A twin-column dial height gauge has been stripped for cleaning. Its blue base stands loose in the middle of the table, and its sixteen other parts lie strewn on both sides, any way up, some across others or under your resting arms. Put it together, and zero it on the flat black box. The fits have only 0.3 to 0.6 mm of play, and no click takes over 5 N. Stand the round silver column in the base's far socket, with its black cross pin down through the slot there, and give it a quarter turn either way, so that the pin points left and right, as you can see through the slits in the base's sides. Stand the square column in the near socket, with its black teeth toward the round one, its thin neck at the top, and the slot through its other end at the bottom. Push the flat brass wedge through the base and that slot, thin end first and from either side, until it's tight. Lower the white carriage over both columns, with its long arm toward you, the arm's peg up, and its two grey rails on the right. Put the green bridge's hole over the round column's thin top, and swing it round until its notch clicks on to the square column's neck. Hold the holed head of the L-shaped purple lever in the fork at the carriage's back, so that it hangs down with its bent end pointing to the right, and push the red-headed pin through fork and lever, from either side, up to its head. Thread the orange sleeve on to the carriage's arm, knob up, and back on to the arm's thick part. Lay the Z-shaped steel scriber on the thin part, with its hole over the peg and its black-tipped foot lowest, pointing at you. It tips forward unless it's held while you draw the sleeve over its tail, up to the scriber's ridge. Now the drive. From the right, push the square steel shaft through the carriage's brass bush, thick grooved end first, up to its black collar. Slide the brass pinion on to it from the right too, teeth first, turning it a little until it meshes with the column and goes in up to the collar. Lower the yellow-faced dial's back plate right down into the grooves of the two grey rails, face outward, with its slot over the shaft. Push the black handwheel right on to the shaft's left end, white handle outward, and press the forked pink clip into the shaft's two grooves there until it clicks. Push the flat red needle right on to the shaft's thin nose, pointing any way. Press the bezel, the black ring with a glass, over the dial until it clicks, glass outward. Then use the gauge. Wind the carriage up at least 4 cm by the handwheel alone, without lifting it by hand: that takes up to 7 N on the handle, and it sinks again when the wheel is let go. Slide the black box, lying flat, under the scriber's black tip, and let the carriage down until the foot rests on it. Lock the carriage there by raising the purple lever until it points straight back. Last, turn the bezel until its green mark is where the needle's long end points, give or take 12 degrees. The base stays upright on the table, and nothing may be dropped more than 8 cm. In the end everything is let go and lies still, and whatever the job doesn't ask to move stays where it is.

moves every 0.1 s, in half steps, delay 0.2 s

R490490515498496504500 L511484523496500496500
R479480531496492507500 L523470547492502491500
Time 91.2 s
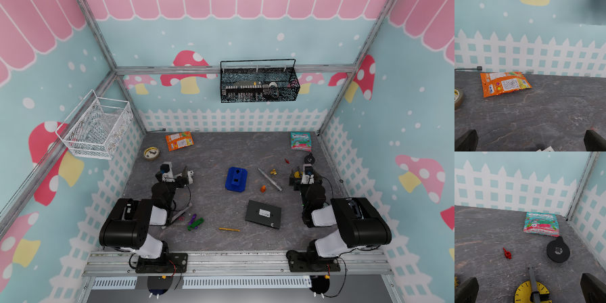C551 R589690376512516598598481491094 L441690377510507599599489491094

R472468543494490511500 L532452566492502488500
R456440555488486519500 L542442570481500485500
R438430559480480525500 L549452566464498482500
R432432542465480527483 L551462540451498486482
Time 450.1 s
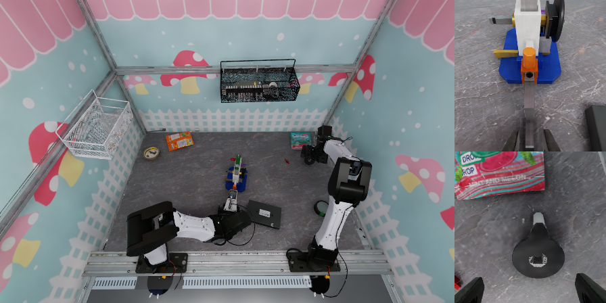C551 R614708410508593536595504471084 L508711342517552584598497482022

R514498498497506494500
R511498497497506494500
R510500496499504496500
R507502496
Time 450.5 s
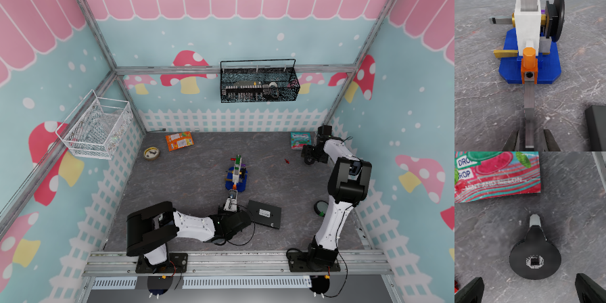C551 R615708410510593535595502469084 L508711342517552584598497482022

hold
hold
hold
hold
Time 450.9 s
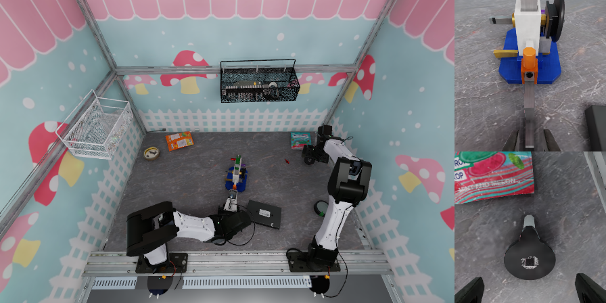C551 R616708410512593535595500468084 L508711342517552584598497482022

hold
R499514501
R498524504499500501500
R498530507
R498532507
R500528508
R501522510
R500520511
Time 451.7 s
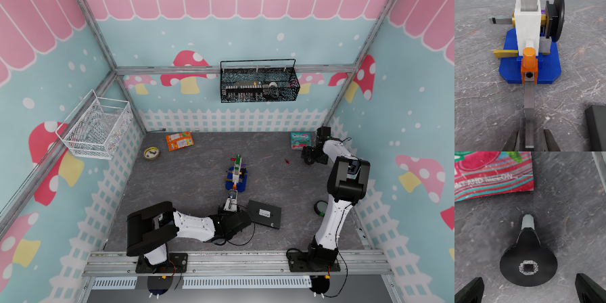C551 R616711410511594533595500468084 L508711342517552584598497482022

R500524508
R500522508
R500516506
R498510504
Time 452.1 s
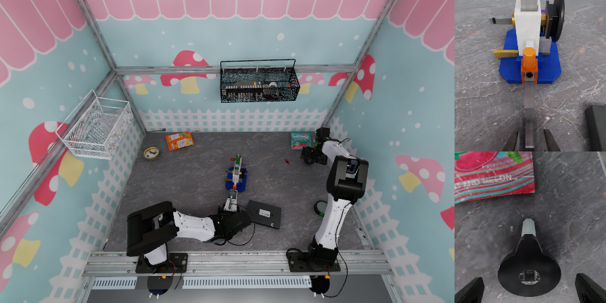C551 R616714411511593534595500468084 L508711342517552584598497482022

R498506504
R499506501
R499506501
R499506501
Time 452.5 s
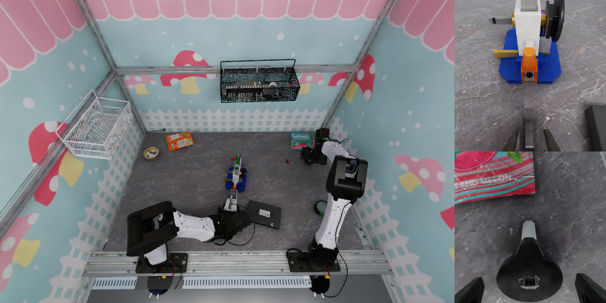C551 R616715412512593534595500468084 L508711342517552584598497482022

R499504501
hold
R497502500500500503460
R497502500500500503460
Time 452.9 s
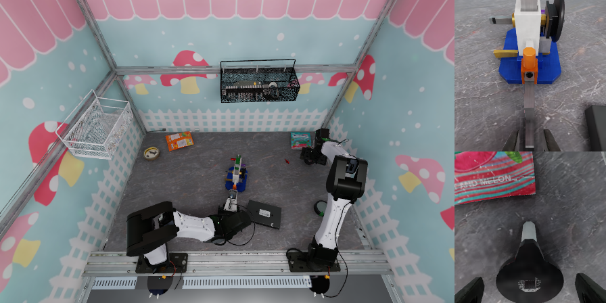C551 R616715412512593534595500467084 L508711342517552584598497482022

R499502499499500501478
R500502500500500500488
R500502500500500500488
R500502500500500500488
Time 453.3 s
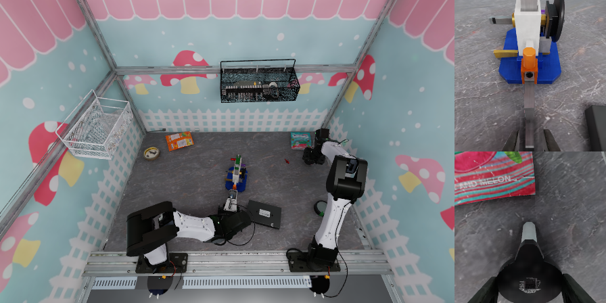C551 R616715412512593534594500467058 L508711342517552584598497482022

R501476499 L520482501499504490500
R499452499 L541462503499506479500
R487424495501500501490 L551448504497508470500
R476400495506500503490 L559436507497508465500
R472392496511500503490 L552440506495506466500
R450388503522498509490 L549442506494506464500
R427384514532498514490 L546444508490506463500
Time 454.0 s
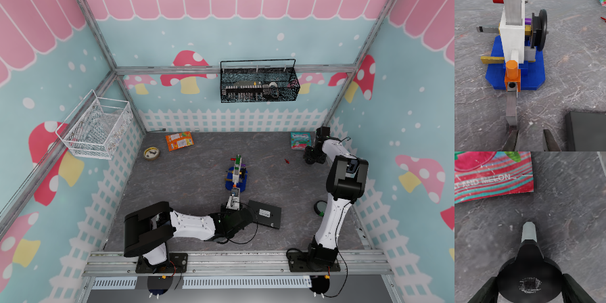C551 R616712410510594531594501466058 L514705342526551582597486478022

R415394520536496515490 L544444508490506463500
R403410523539496521490 L542438512487506460500
R403420526542496524490 L539438512484508460500
R416426525540498522490 L534442512484508463500
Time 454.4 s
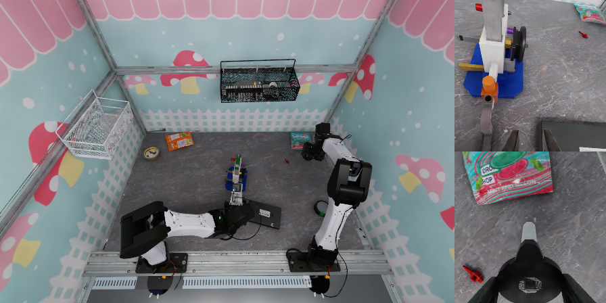C551 R606701411504591541594511467058 L520699343535550579593471477022

R413418527543496525490 L531444515483508461500
R407412530547496527490 L529446514480508461500
R413412527545494524490 L525450512481508466500
R407410521545492527490 L522448512480510464500
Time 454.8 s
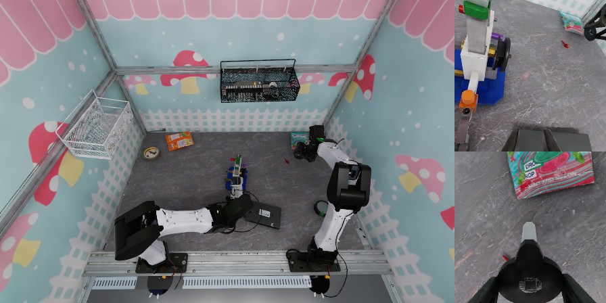C551 R595699411494586551591525469058 L524692345545550574587455478022

R403406520546492531490 L518446513478510463500
R415410515543492528490 L515450513480510464500
R411406510542490529490 L512450513478510463507
R406404506544488532490 L511450512477510461507
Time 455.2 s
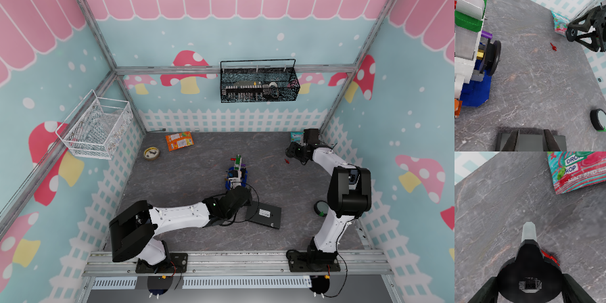C551 R582696410482578560588540474058 L526687348553550569579441482022

R414408502542488529490 L510452510478510465500
R410406495540486531490 L507448510477510464500
R407400492542486532490 L504446510476512463500
R415402489540486531490 L500450508478512465500
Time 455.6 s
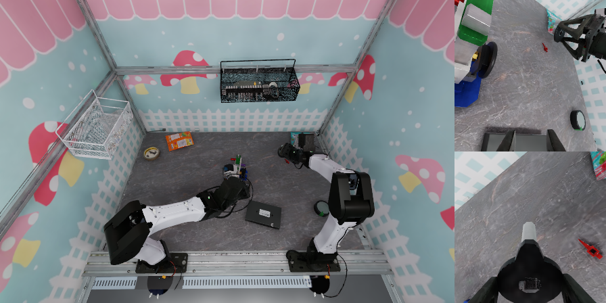C551 R572693408470568567582554482058 L525684351561549562569429488028

R413402481540484534490 L496450507477512467507
R414400476539482535490 L496450504475512465507
R419402475537482534490 L496450504477512467505
R417400468537480534490 L490450504475512465505
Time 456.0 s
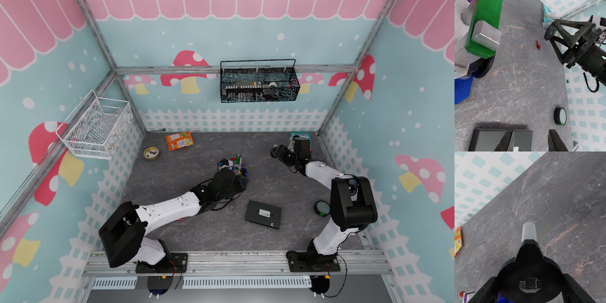C551 R561689403458557571574567491058 L523681353568548555560420496034

R416398461537478534490 L489450500475512465505
R422402458536478532490 L487450498477512467500
R422400453534476533490 L486448497477512467500
R424400446534476533490 L482450495475512468500
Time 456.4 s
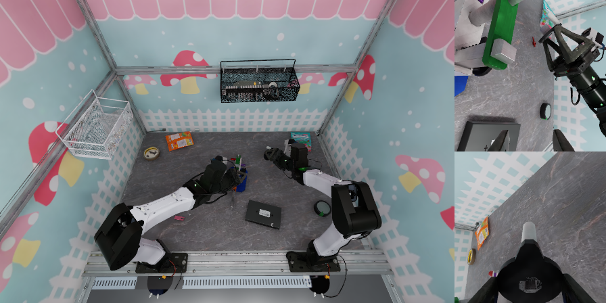C551 R550686396445545570564577501058 L519678356575546548549413507039

R427404443532476533490 L482450495475512468500
R428404436532474533490 L479450492475512468500
R431404433533474535490 L478448488477514467500
R435406432532474533490 L475448488478514468500
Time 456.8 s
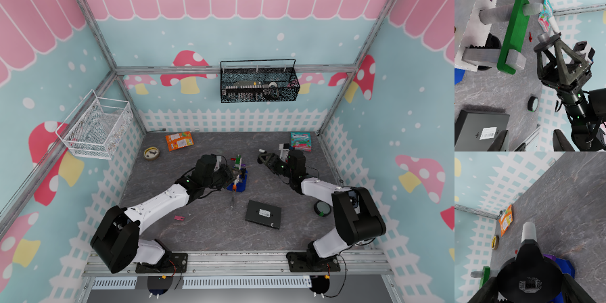C551 R541682387433533566552585511058 L514675357580543541539410518039

R436406426530472535490 L473448487475514468500
R438404423530472535490 L472452482474514470500
R440406419529472533490 L472454479474514470500
R440406416529472533490 L484458480484514477500
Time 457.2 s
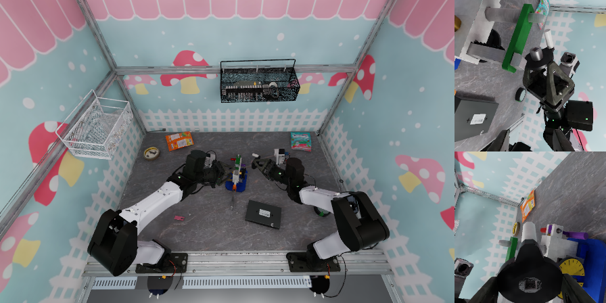C551 R533679377422521559539590519058 L508671357586538535528409530039

R444408421527472532490 L498462480492512483500
R451414428527474529490 L505470482497512489500
R461418438525478526490 L505472487502508490500
R463424455523484522490 L505472490503506492500
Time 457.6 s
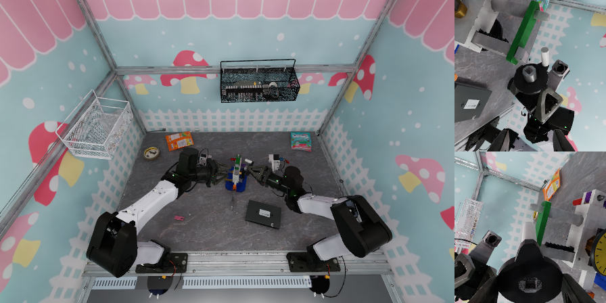C551 R525675366414510549525593526058 L506669356589534530522410537039

R464430468521488519490 L503472492503506492500
R465434475521490516490 L502474496504504493500
R471442484518494513490 L501480499504502496500
R473448489517496512490 L500486503
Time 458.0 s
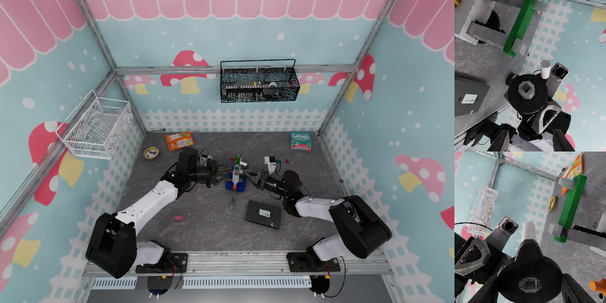C551 R520671360410502543517594530058 L506668354591532527521409537039

R476452492517496512490 L501490504
R476450495517498512490 L501494504
R475446496517498512490 L500496503
R479442498518498510490
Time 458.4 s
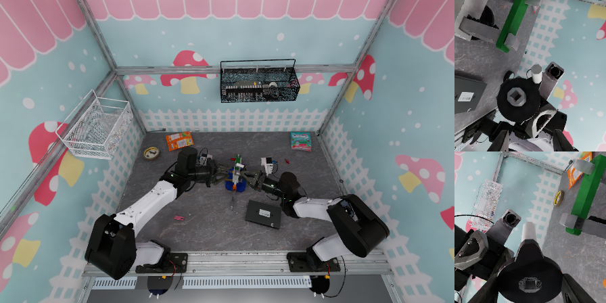C551 R517671358409501540515594530058 L506666354591531527520409536039

R484444501518500510490
R490448501518500510490
R490450501517500509490
R492450500517500509490
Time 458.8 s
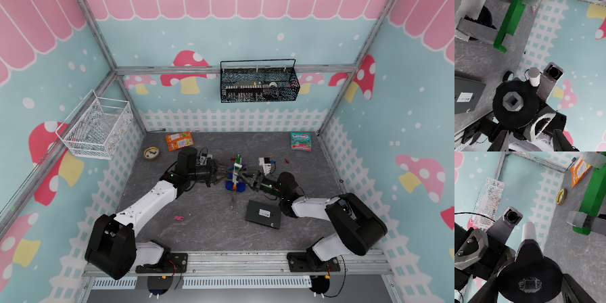C551 R515670358408500540514594531058 L506666355591531528520409535039

R492450500517500509490
R493454498514500509490
R497466500511500506490
R501478499507500504490
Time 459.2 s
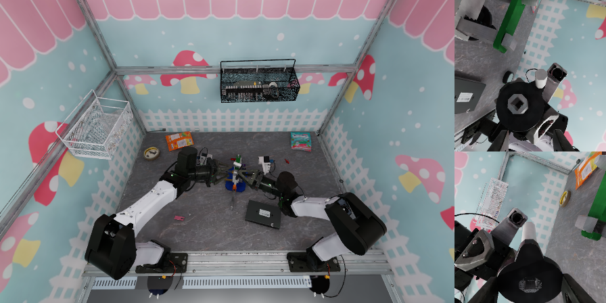C551 R514667358408497539511593534058 L506666355591531528520409535039

R501486499
R501490499
R501494499
hold
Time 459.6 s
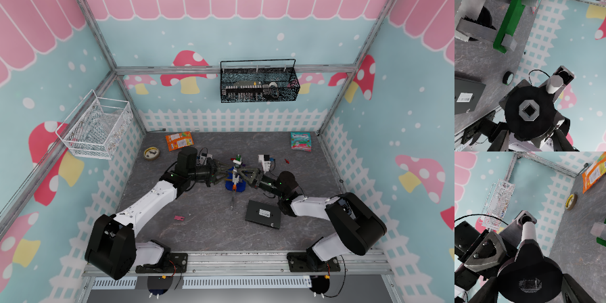C551 R514665358408494539510592537058 L506666355591531528520409535039

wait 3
L511502503
L521506505
L527506508
L528512506499502499500
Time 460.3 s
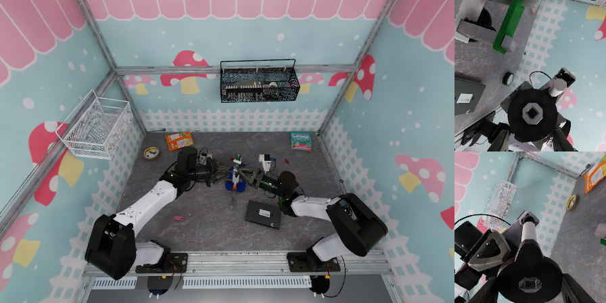C551 R514664358408493539509592537058 L506665355591530529520408534039

L527520508
L524522508
L525522506
L525522506
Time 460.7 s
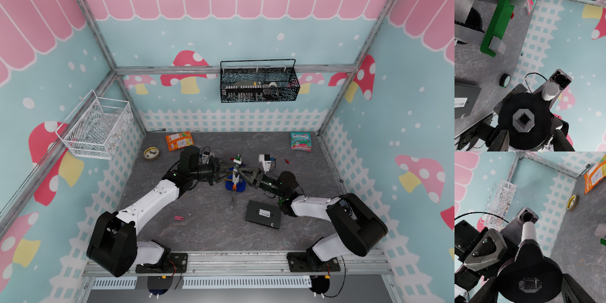C551 R514664358408493539509592537058 L509665356591529529519407533039

L521518505
L514516503
L510514502
L510514502
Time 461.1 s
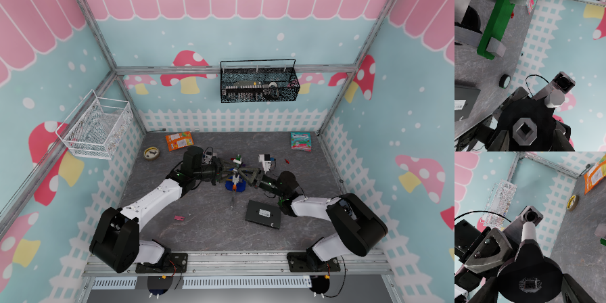C551 R514664358408493539509592537058 L511666357591529529519407533039

L508516500
L508516500
L507516499
L504510499
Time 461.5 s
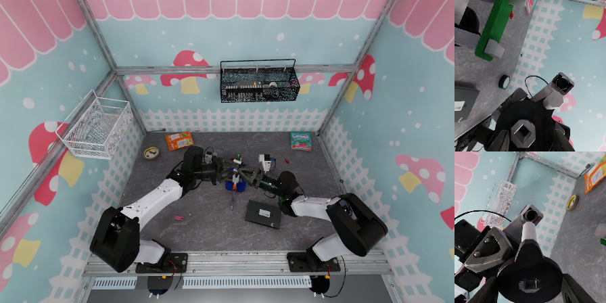C551 R514664358408493539509592537058 L512666357591529529519408533039

L503504500
hold
L500502500500500500469
L500502500501500501469
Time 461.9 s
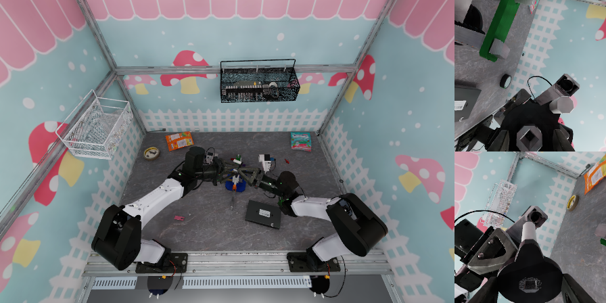C551 R514664358408493539509592537058 L512667357591530528519408535039

L500500500501500501483
L500500500500500500490
L500500500500500500490
L500500500501500501490
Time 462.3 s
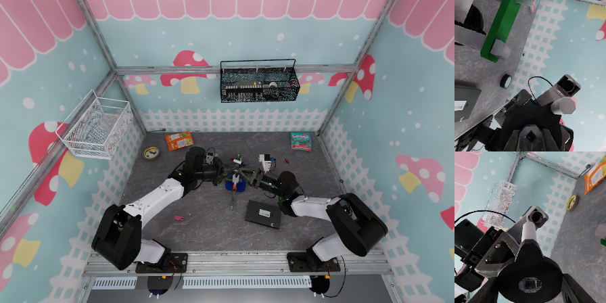C551 R514664358408493539509592538058 L512667357591530528519408535019

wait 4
R500502500500500500522
R500502500500500500522
R527504488500502500516
R556508477
R552508476
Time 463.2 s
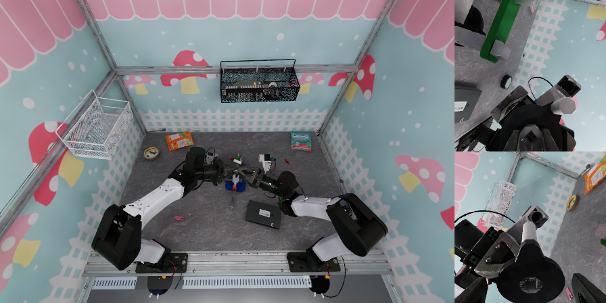C551 R514664358408493539509592538078 L513668357591530529520408534019

R534506484 L485484522502494496490
R507506490 L473468547504488493490
R502512490 L464456564507484490490
R502512490 L467464556507486490490
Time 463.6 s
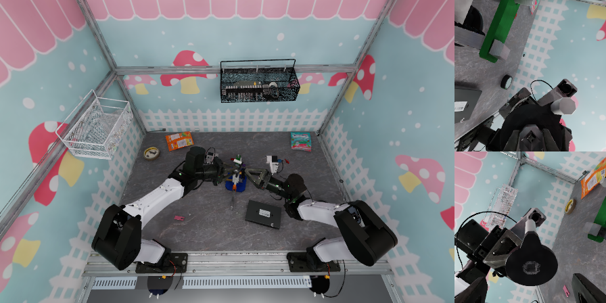C551 R521663356409493541510592539078 L512666359591530530519408533019

R503512492 L465472556505486490490
R503508494 L463474560502486490490
L453468575503484489490
L463472557503488489490
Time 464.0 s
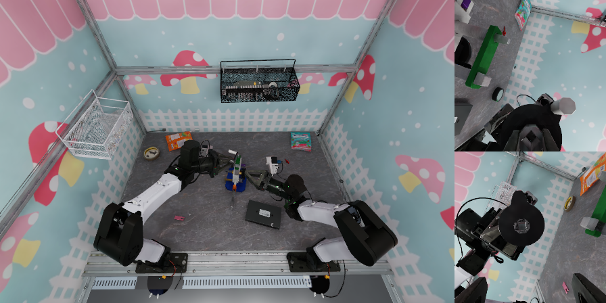C551 R521665355409494540510592537078 L506662369588526539514406532019

L463492551497488491490
L463514551490490493490
L454526565486486494490
L463520549489490494490
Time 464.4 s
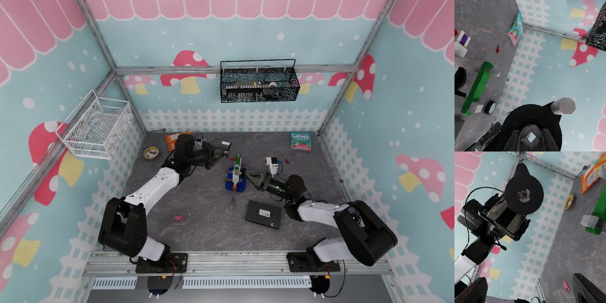C551 R521665355409493540510592537078 L500661378586525545509406533019

L474534533485492495490
L480546522482494495490
L477566528475494496490
L478556523477494497490
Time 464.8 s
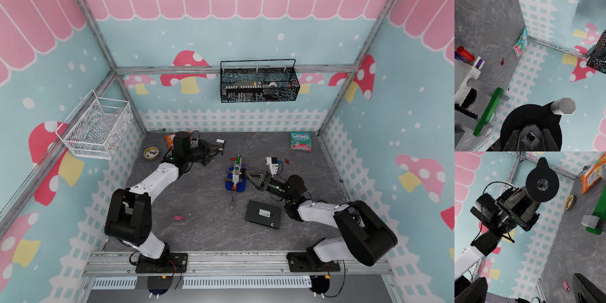C551 R521664355409493540510592537078 L495667385583528548508409540019

L481562512476496498490
L487564501473498498490
L487582498469498499490
L487572498472498499490
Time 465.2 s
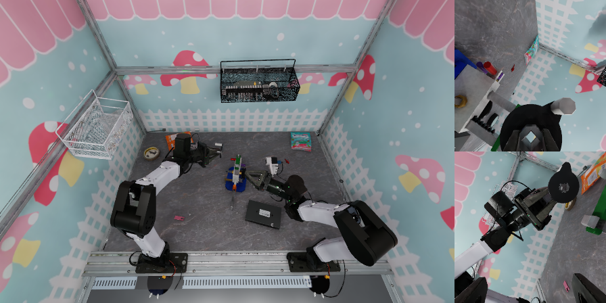C551 R521664355409493540510592537078 L493677389581534547507413550019

L489578488469498499490
L492580480466498499490
L494592473462500500490
L494586473465500500490
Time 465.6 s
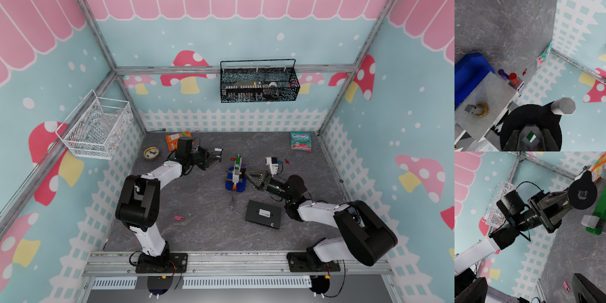C551 R521664355409493540510592537078 L492686389580540544509419558019

L495582466465500500490
L497572465469500499490
L498568463469500499490
L500568462470500501490
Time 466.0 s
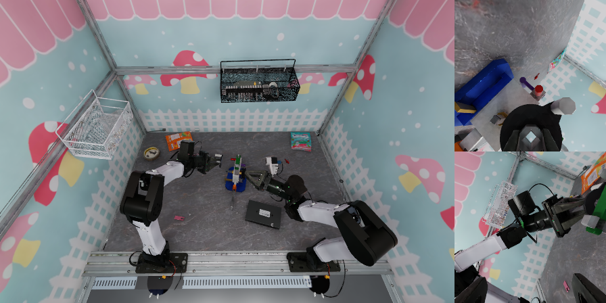C551 R521664355409493540510592537078 L492695388579547539510426567019

L500560465472500499490
L505546468477500499490
L511536471480498497490
L516532471483498497490
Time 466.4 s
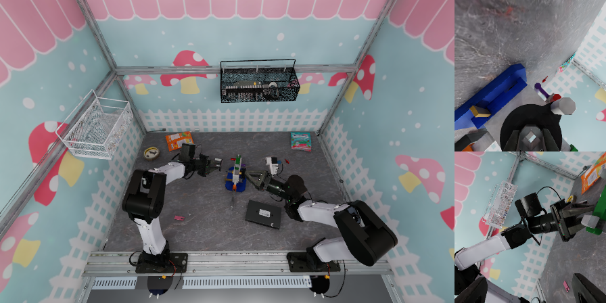C551 R521664355409493540510592537078 L492701386579550536511432572020

L518530472484498498490
L516526479487498498490
L512524483489496500490
L506524486489496500490
